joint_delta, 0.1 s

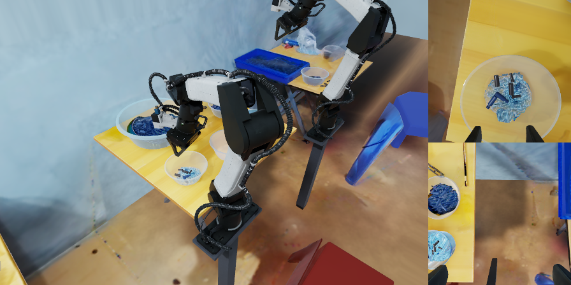R joints -12 76 99 -84 -7 -12, 274 -350 328, 50 1 -87, 2 -100 0, 94. L joints -17 71 53 -59 -8 -30, 237 261 127, 25 7 -97, 24 -97 -1, 39. Camera -280 681 676, 52 -58 -62, -74 -67 0

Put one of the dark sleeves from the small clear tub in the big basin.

L510507490517507505478
